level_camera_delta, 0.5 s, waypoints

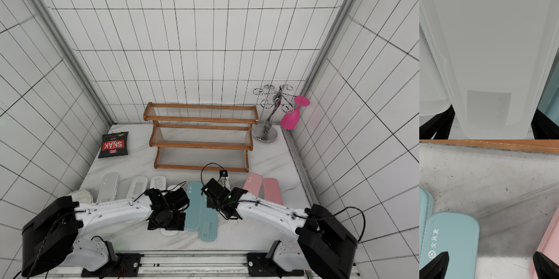R 59 738 295, 0 87 49, 100 -1 2, 93. L -167 777 188, 0 100 -3, 100 0 -2, 93. Camera 791, 0 76 65, 100 0 0

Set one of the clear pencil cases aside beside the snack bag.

R531491499511502500500 L500507503502500501459
